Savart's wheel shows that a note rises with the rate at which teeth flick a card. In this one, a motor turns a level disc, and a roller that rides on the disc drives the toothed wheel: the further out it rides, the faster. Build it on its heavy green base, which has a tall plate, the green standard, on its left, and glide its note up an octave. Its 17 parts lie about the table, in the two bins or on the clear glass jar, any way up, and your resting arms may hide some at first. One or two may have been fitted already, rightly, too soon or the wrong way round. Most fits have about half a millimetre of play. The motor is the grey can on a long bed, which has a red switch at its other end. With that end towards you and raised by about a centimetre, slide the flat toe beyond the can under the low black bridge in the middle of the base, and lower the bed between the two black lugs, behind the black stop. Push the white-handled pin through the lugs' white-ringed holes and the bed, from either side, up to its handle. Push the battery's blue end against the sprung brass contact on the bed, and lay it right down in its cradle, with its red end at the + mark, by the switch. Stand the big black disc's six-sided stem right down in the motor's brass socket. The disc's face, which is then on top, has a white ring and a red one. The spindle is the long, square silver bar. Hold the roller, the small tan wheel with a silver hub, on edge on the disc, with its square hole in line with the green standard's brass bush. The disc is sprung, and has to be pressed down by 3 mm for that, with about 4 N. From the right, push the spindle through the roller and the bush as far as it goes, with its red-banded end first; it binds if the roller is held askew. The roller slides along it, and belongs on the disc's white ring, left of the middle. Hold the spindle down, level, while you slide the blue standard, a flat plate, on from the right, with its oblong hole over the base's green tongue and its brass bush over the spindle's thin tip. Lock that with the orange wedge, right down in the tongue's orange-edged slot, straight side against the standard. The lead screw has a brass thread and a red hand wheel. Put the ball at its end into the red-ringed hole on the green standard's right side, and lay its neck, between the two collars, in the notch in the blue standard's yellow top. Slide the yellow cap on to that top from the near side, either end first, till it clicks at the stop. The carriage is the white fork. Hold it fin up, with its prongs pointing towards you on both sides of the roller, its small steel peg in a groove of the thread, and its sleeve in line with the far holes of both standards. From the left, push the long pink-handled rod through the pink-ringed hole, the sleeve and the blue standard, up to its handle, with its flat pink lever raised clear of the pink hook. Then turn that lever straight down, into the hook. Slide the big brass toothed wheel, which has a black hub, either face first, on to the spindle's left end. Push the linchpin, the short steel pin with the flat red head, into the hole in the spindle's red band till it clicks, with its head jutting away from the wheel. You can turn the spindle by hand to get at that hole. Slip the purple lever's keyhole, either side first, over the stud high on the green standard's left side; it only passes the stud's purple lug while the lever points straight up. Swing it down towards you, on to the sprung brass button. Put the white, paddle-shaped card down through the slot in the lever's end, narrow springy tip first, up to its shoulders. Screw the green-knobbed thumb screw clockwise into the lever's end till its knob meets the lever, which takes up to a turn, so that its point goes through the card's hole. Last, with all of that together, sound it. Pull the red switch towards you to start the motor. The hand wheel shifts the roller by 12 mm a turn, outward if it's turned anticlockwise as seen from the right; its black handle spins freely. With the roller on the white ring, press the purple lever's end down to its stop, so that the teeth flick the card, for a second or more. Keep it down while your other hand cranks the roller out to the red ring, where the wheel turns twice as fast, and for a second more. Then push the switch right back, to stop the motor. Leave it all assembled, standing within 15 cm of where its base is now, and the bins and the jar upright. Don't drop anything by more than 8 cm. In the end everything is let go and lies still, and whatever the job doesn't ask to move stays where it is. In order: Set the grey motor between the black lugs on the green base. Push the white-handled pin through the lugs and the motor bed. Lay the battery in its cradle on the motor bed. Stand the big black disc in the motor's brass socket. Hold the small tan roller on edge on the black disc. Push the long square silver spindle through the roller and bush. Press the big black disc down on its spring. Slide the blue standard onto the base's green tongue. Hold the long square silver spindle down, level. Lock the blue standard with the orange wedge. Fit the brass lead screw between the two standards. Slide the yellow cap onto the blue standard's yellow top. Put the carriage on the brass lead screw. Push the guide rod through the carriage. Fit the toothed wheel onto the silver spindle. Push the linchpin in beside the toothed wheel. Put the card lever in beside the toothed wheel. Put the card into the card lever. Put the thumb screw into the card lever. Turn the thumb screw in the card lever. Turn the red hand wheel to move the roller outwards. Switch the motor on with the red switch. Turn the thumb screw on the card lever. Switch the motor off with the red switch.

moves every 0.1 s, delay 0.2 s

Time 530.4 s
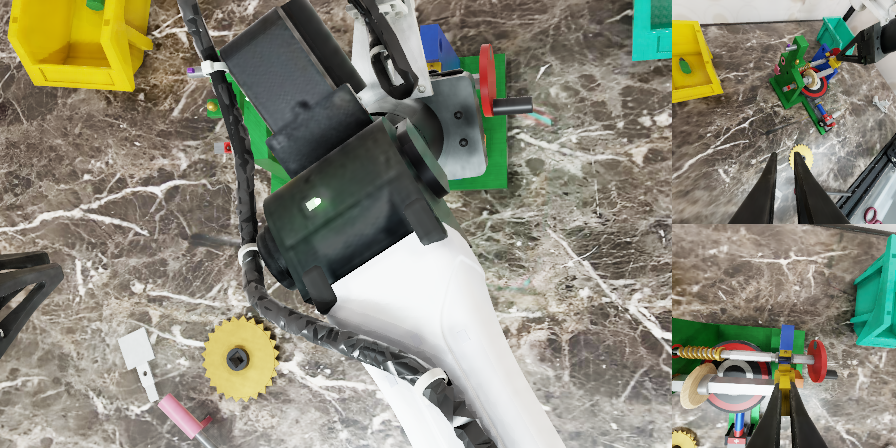C571 R469638284503589545600493507010 L398626254551572548583474451018

R497501498499495503491
R496501498499496503491
R496500498499496503491
R496500498499496503491
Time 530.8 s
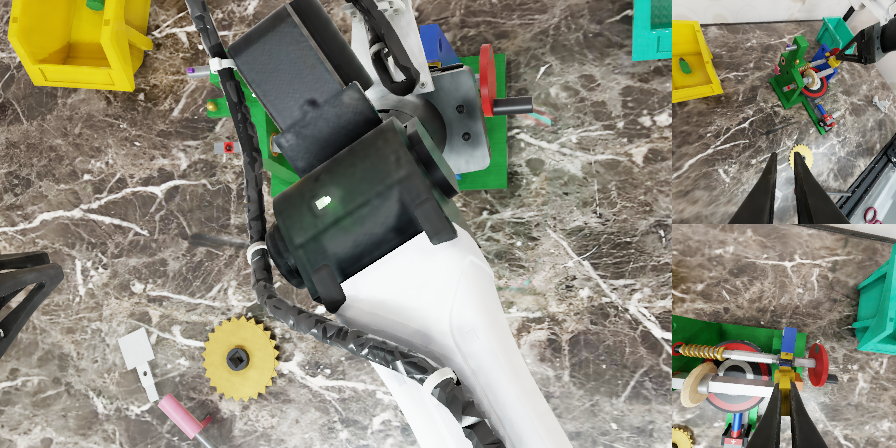C571 R469638284502589545599493510010 L398626254551572548583474451018

R496500498499496503491
R496501498499496503491
R496501498499496503491
R497501498499496503491
R497501498499496503491
R497500498499496503491
R496501498499496503491
R496501498499496503491
R497501498499496503491
R497501498499496503491
R497501498499496503491
R497501498499496503491
R497501498499496503491
R497501498499496503491
R497501498499496503491
R497501497499496503491
R497501498499499503491
R498501499499501503491
R499501500499504503491
R499500500499506503491
R499500501499508503491
R500501501499508502491
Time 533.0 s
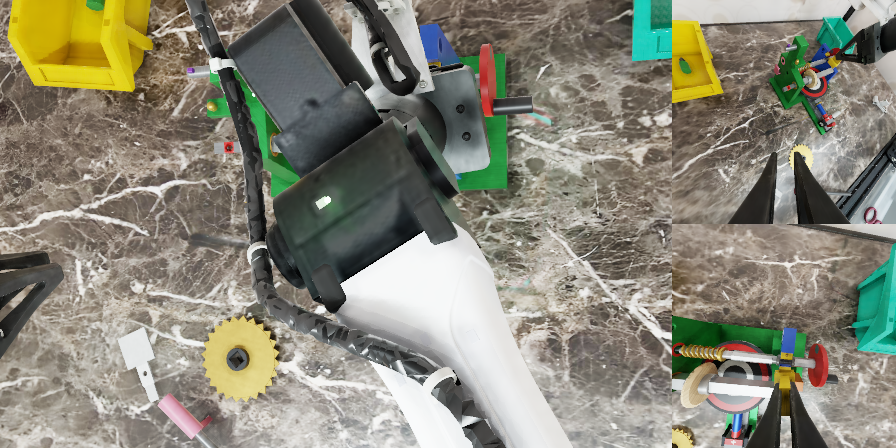C571 R469638284502589545599494508009 L398626254551572548583474451018

R500500502499509502491
R500500502499509501491
R500500501499507501491
R500500501499505502491
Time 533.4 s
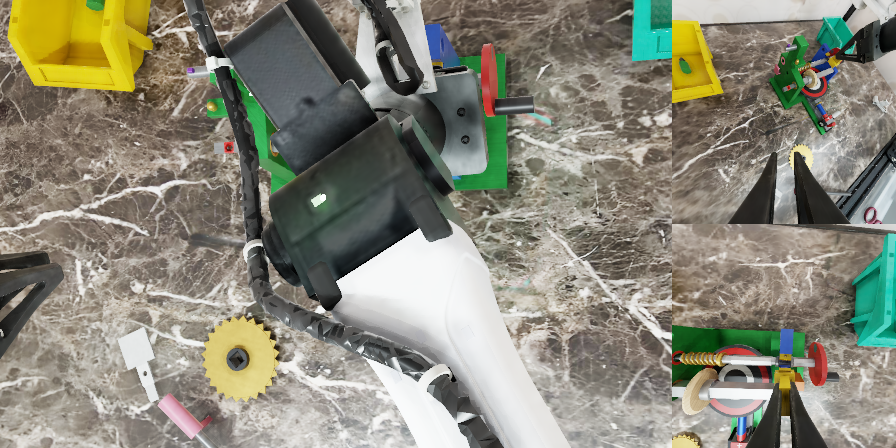C571 R469638285504589545600495502009 L398626254551572548583474451018

R500500501499504502491
R499500501499504502491
R500500501499504502491
R500500501499504502491
R500500501500504502491
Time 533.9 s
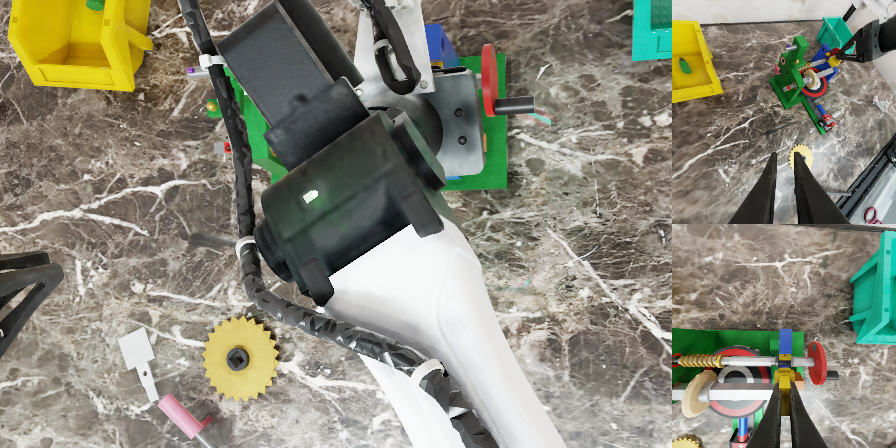C571 R469638285505589545600494500009 L398626254551572548583474451018

R500500501500504502491
R500500501500504502491
R500500501499504502491
R501500503500503502491
R502499505500503503491
R502499508500503503491
R502499510500502503491
R502499512500503503491
R502499514500502503491
R501498516501502503491
R501498518501502503491
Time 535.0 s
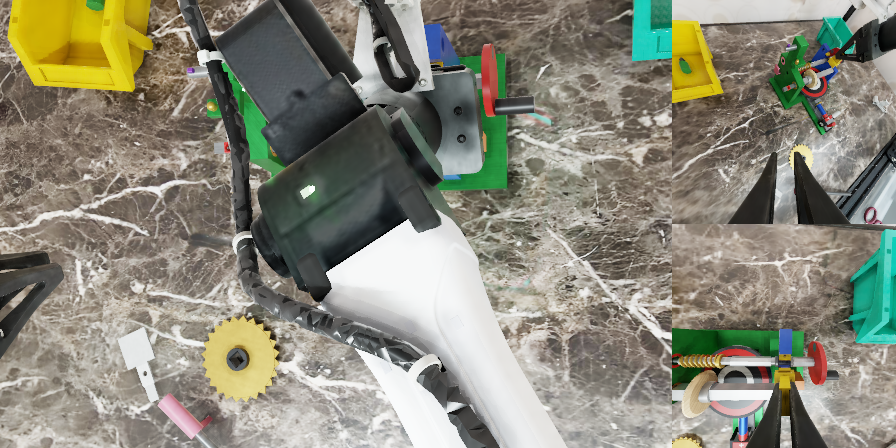C571 R469638285506590544600494500009 L398626254551572548583474451018

R504499513
R504499507
R504499505
R504499506
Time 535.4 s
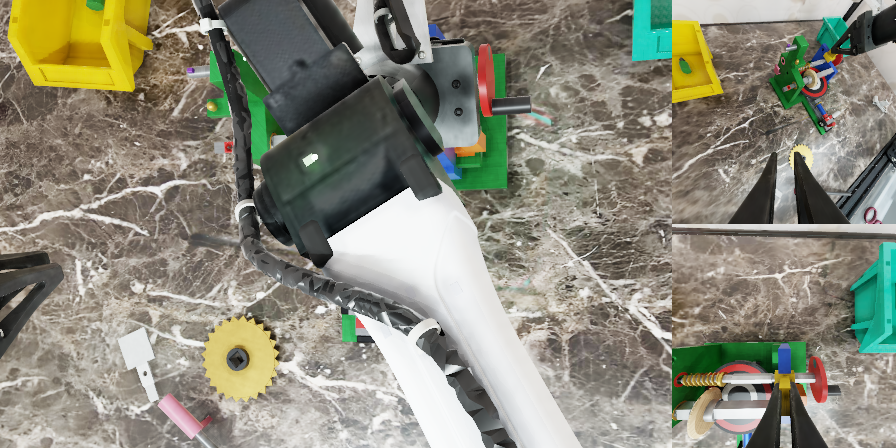C571 R468638290505589546600496497010 L398626254551572548583474451018

R504499508
R503499510
R503499510
R503498510
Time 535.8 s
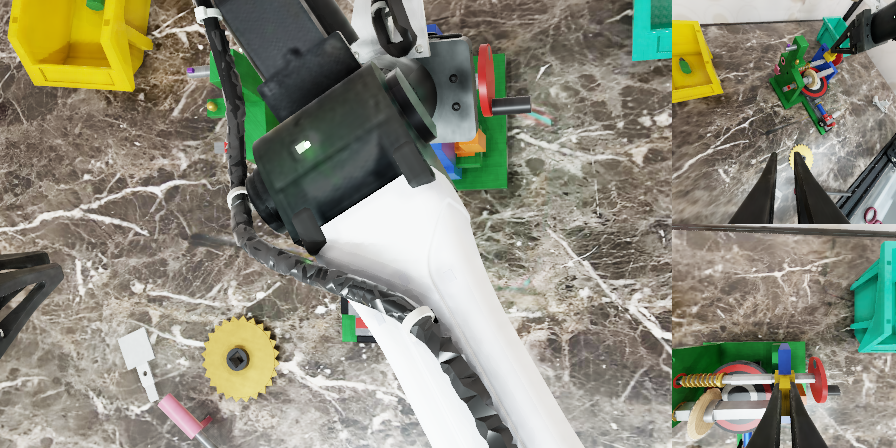C571 R468638290506590544600495497009 L398626254551572548583474451018

R504498510
R503498510
R503498510
R503498510
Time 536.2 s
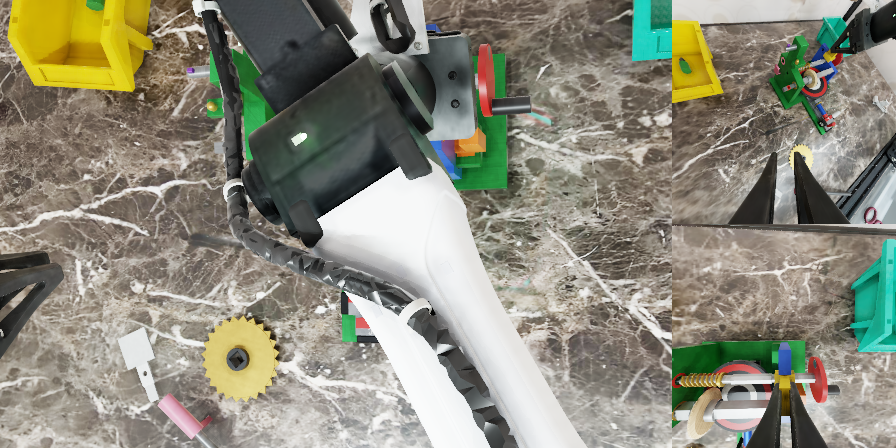C571 R468638291506590543600495498009 L398626254551572548583474451018

R504498510
R503498510
R503498510
R503498510
R503498510
R503498510
R503498510
R503498510
R503498510
R503498510
R504498510
R504498510
R502498507
R501499504501500501491
R500499502
R500499501500500500491
R500499501500500500522
R500499501500500500522
R501499500500500500518
R511506492495500496500
R511507492495500495500
R511507492495499495500
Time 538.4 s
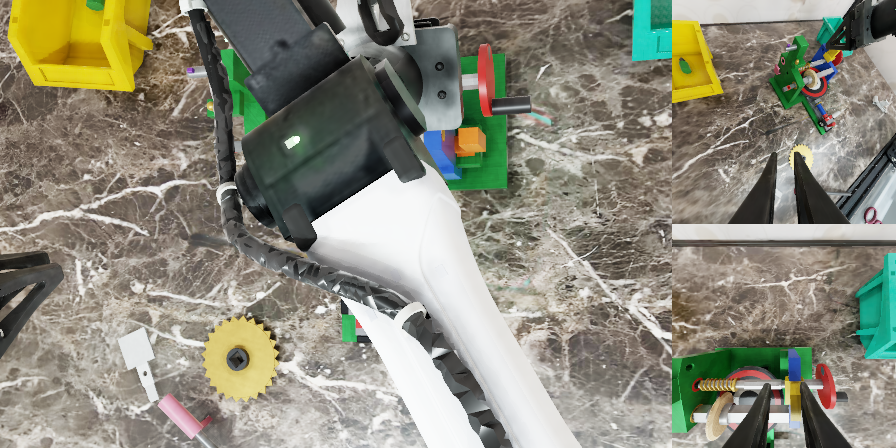C571 R466636293502588547600499497031 L398626254551572548583474451018

R510507492495500495500
R510506492495500496500
R510506492495500496500
R510506492495500496500
R509506493496500496500
R508506494496500496500
R507505496497501497500
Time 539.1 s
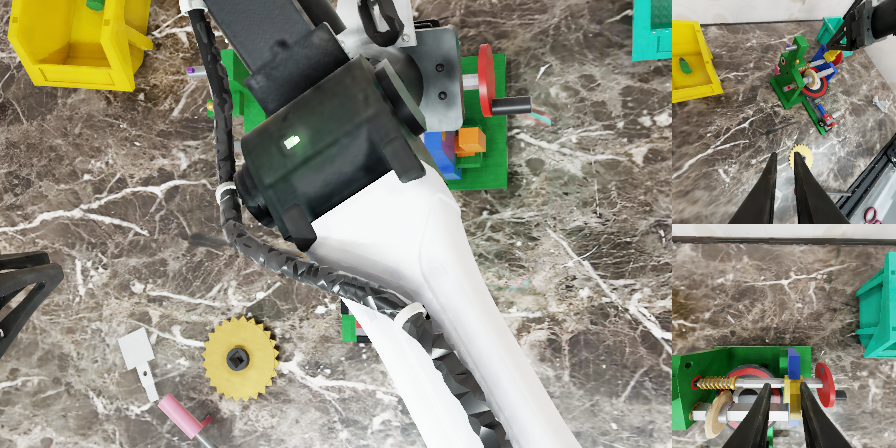C571 R466636292502589545600498499031 L398626254551572548583474451018

R505504498
R503502500
R501501501
R501501502
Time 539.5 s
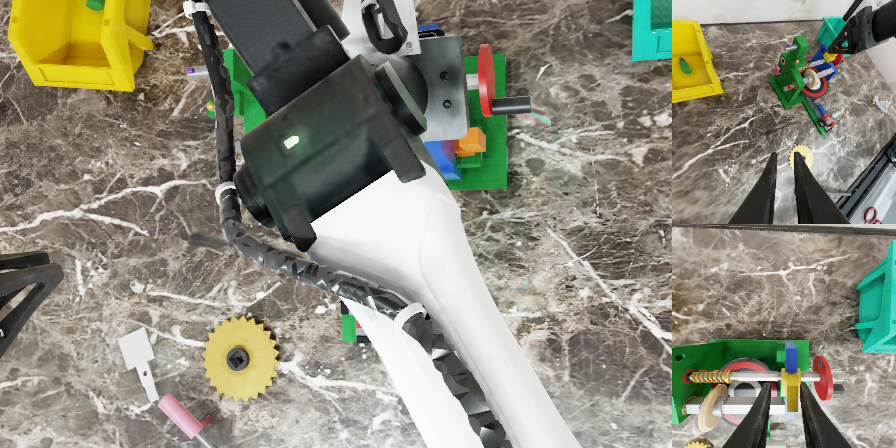C571 R467637290504590543600496499031 L398626254551572548583474451018

R501500502
R501500502
hold
hold
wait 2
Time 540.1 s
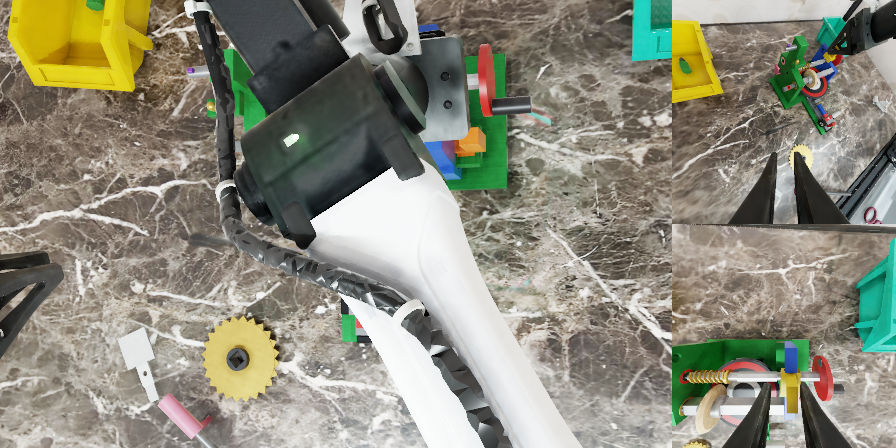C571 R467638290504590542600496499031 L398626254551572548583474451018

hold
hold
hold
hold
hold
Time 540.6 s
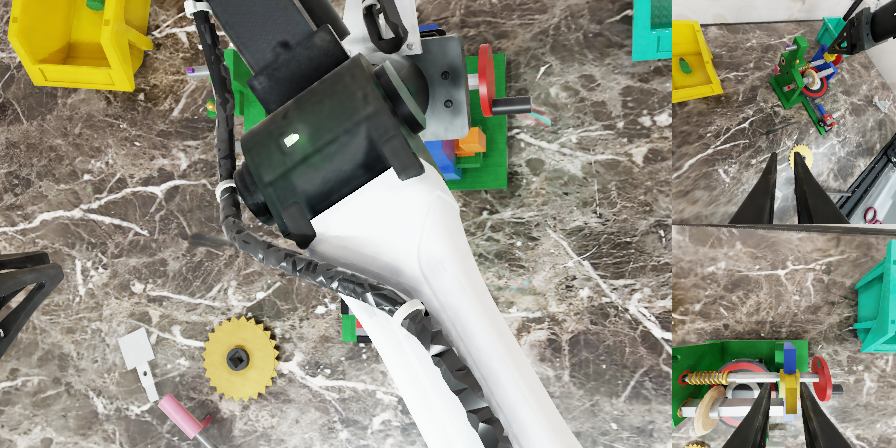C571 R467638290505590543600495499031 L398626254551572548583474451018

hold
R501490495
R502481490
R503471485
R505464481500500499500
R519465480499496502500
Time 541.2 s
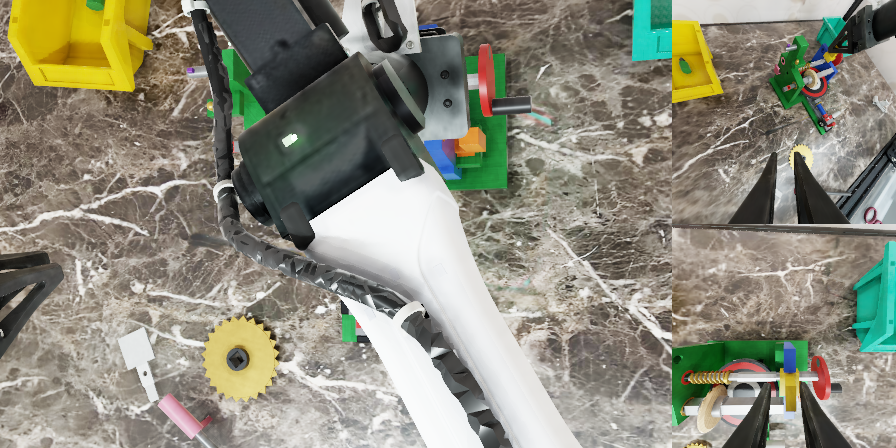C571 R467636290505590543600496498031 L398626254551572548583474451018

R531467478498491505500
R535471479497489507500
R539475481497487508500
R536483481497485508500
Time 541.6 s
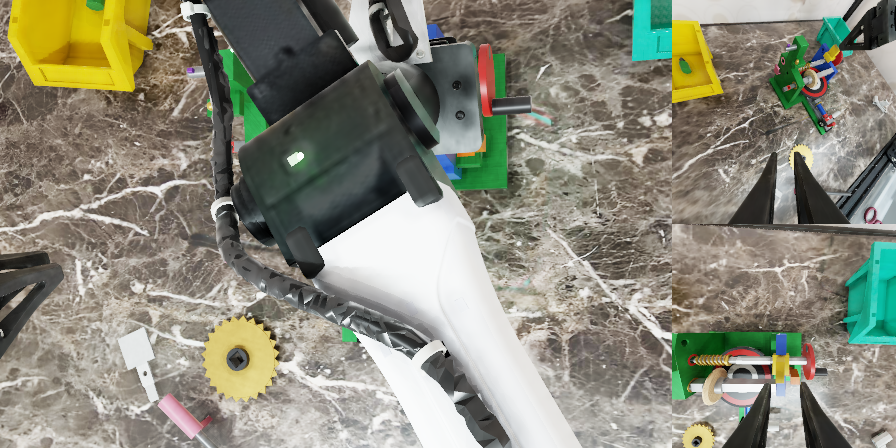C571 R472631286503591540600496500031 L398626254551572548583474451018

R530493477496483506500
R528495475496483506500
R528495474497483507500
R526494474498484507500
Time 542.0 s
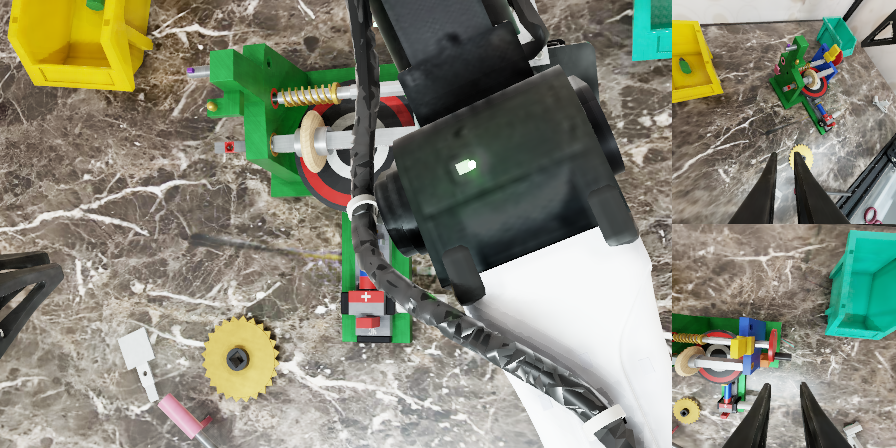C571 R486629281497593536600501508031 L398626254551572548583474451018

R527495473498485507500
R526496472499485507500
R523498471499485507500
R524499469499485507500
